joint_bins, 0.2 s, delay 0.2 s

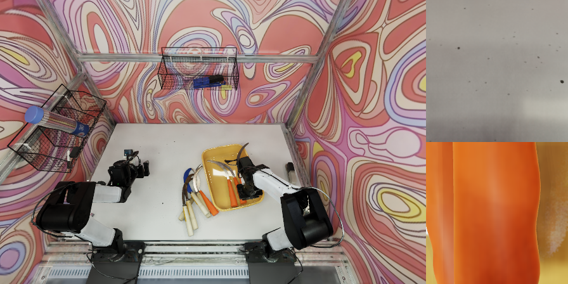R joints 19 83 45 -48 3 8, 225 -234 49, 8 -2 -100, 19 -98 4, 28. L joints -1 89 22 41 -3 -1, 383 307 85, 89 4 -45, 4 -100 0, 93. Camera -139 -72 883, 64 0 -77, 0 -100 0

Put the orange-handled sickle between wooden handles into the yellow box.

128 128 128 129 128 128 0 128 128 128 128 128 128 255
